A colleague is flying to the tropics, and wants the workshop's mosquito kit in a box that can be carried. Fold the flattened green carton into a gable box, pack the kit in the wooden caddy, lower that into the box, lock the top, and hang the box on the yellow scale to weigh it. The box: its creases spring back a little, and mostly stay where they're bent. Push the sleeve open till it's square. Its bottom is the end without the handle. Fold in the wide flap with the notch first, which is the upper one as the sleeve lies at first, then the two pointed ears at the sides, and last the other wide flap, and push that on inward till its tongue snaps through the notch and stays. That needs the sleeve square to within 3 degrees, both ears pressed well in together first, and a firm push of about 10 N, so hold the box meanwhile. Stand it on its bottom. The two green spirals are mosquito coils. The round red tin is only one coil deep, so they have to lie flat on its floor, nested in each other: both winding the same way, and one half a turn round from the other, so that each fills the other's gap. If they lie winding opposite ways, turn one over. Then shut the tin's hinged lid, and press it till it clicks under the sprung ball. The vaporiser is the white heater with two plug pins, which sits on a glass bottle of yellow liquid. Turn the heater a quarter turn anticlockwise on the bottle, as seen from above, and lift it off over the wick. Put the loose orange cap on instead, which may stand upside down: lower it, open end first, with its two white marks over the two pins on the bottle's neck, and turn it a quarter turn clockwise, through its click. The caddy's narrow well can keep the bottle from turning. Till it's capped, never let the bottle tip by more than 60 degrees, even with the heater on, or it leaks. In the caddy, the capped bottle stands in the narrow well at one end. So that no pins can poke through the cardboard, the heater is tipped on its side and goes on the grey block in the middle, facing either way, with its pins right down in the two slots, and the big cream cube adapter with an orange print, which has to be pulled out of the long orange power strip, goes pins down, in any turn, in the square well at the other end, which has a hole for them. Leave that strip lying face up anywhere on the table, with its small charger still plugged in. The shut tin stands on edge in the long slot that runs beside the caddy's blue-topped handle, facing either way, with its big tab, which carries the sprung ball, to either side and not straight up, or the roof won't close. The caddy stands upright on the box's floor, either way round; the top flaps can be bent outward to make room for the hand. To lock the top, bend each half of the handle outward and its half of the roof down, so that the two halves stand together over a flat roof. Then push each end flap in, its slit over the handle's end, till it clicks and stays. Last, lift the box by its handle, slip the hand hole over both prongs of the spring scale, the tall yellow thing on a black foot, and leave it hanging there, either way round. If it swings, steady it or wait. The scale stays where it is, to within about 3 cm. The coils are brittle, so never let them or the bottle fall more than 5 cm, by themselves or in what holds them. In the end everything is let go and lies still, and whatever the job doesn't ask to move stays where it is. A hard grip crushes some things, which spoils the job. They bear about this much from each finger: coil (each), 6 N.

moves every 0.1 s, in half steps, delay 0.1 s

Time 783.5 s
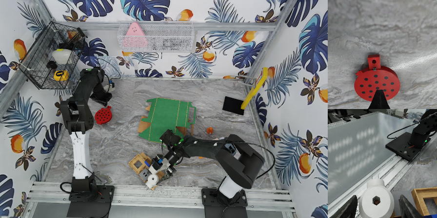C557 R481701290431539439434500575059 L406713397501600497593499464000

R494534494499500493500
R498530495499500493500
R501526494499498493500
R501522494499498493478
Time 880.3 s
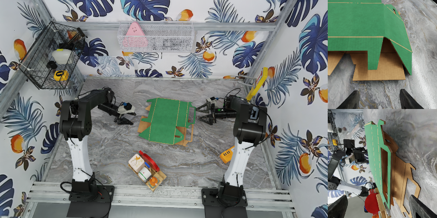C557 R539706377406531514530595489086 L453714372580558485484497401059

R435492528511502497500 L552542501
R441486538515506497500 L554528504
R448482542517508498500 L548524508
R452484542518508496500 L542524507
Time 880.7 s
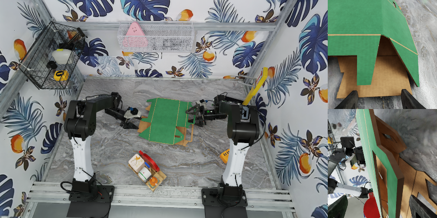C557 R526710376406531510530594486086 L461721370580558484482496402061

R474476540518508496500 L530528507500496496500
R491470538519508494500 L520532506498496495500
R504468534516506495460 L516536504498498495500
R508470527514506494460 L514536503
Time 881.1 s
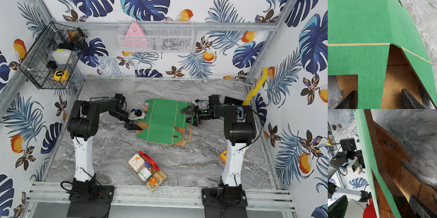C557 R520712378405531511529595487077 L465725371580558485483498401061

R507470524514506494460 L512530499
R508470523514504494460 L506530497
R507472522514504494461 L504530493
R505478516511502497482 L504530493495500504500
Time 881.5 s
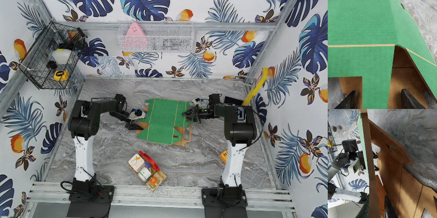C557 R521710379406532513530595489010 L466725372582555486484498401061

R503490511505502498500 L502530492497500505500
R503500506 L500532491496502507500
R503502504 L499530493496502507500
R504502505 L498528492498502508500
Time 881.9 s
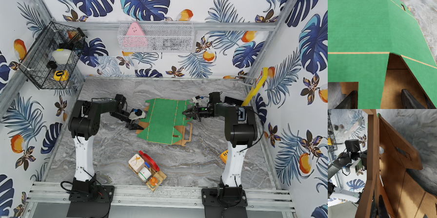C557 R520708380406532514531595493002 L467725372583553486485498401061

R503502504 L498528492498502508500
R503500504 L497528494497502510500
R503500504 L497528494497502510500
L497528494497502510500
L495528493497502510500
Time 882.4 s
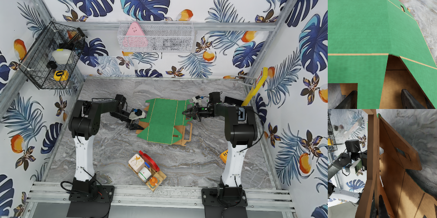C557 R520708381406532515531595493002 L467725372584552486485499401061

L495528493499502511500
L495528493499502511500
L495528493499502511500
L495528493499502511500
L495528493499502511500
L495528493499502511500
L495528493499502511500
L495528493499502511500
R501496489 L495528493499502511500
R501488478 L495528493499502511500
R499482468499502502498 L495528493499502511500
R498478458500502504498 L493528492499502511500
R494476452499500506498 L492528493499502511500
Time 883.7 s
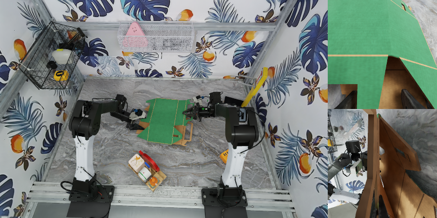C557 R521706380407533517532594493002 L468725372584552486484499401061

R492476448500496509498 L489528494498500512500
R488478446500494509498 L488526496498500512500
R486480442501494510498 L487526495498500512500
R486484438501492512498 L487526495498500512500
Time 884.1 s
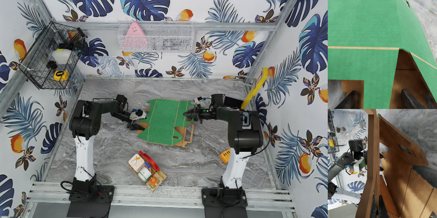C557 R521703375407532519531595492002 L468725371584552485484499401061

R482486436501492512498 L486526497498500512500
R480488435501490512498 L486526497498500512500
R478488431501488512498 L486526497498500512500
R476490430501488512498 L486526497498500512500
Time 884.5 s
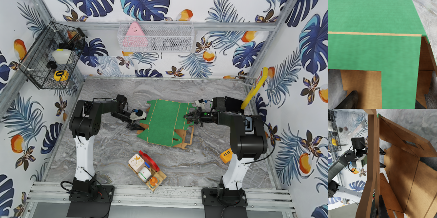C557 R521701370407531521530595492002 L468725371584552485483499401061

R476494430501488512498 L486526497498498512500
R477496429501488512498 L488526498498498512500
R475500428501486512498 L487526500498498512500
R474502427500486509498 L485526499498498512500
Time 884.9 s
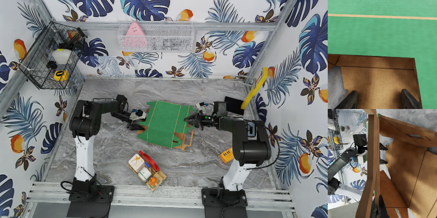C557 R521700364407529523528596492002 L468725371584552485483499401061

R472504426500484509498 L485526499498498512500
R472508426501486507498 L487526500498498512500
R473514424499486506498 L487526500498498512500
R473516436499486506498 L487526500498498512500
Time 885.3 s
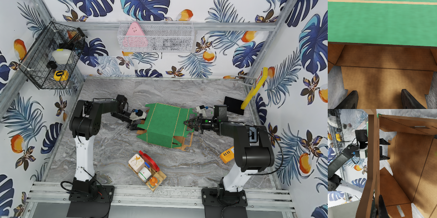C557 R520698359407527523526596492002 L468725371584552485483499401061

R477518449498486504498 L485526499498498512500
R481516463498486504498 L485526499498498512500
R482512470499486502498 L487526500498498512500
R484508475499486502498 L468508501498498512493
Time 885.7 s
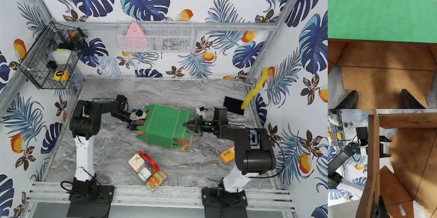C557 R519698357406526523525596492002 L468725371584552485483499401061

R483504482499486502498 L448488504498498512493
R484504480498486504498 L433466507498498512492
R485506478500486504498 L424446511499498511500
R485510478500486504498 L426428510498496508504
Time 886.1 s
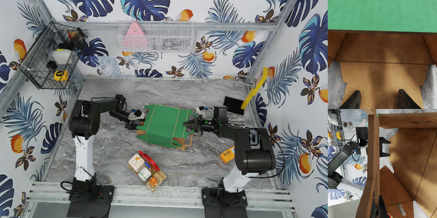C557 R519697357406527522526596492002 L464725371582555484482498402053

R486510476500486504498 L442412507
R486510476503486504498 L462398507503498495506
R486510476503486504498 L474388511506498489500
R486508479503488504498 L486394513509498487500
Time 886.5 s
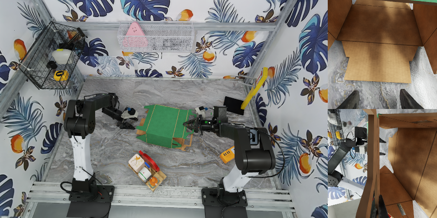C557 R519698357406527521526596491002 L454723370576562481483491402058

R487506482501492503498 L493402517510496485500
R491504486 L500410516512496486500
R496504491 L503414520513494484500
R501504494 L504414522515494485500
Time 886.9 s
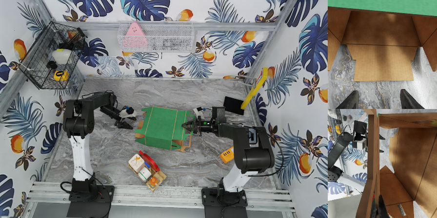C557 R517698355405526517525597494002 L452721369575562479481489402059

R500504496 L506414523516494483500
R501504498 L506420523516494483500
L508438518510494485500
L510464507503496486500
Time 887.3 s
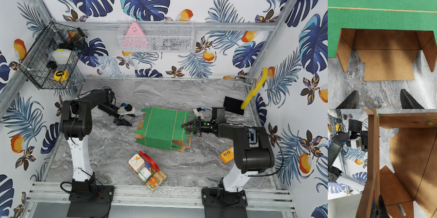C557 R517698354405525517524597494002 L451714372577562483482495402059

L511486501499498490500
L507498499497500494500
hold
L502504501
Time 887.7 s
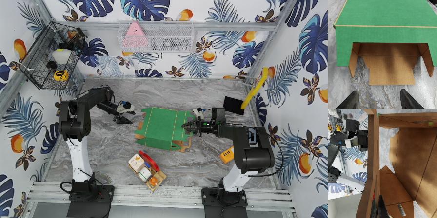C557 R517698354405525517524597494002 L452710373580558485484497401059

L500508500
L500510500
L500510500
L498510499
L498510499
L498510499
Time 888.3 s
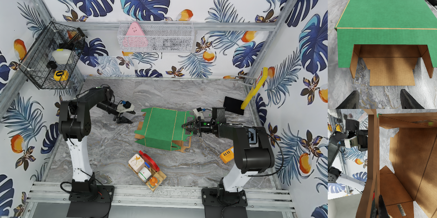C557 R517698354405525517524597494002 L453709373580557485483497401059

L498508499
L500504500
hold
hold
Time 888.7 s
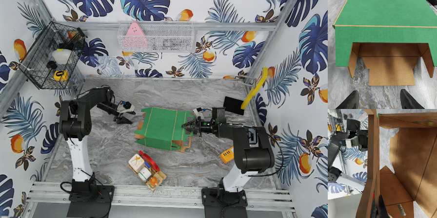C557 R517698354405525517524597494002 L453710373580557484483497401059

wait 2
R502512496495502497498
R503520495490504493498
R502520488489504494498
R500518479488502496498
R497518476488502496498
R497518471488502496498
R494518469488500496498
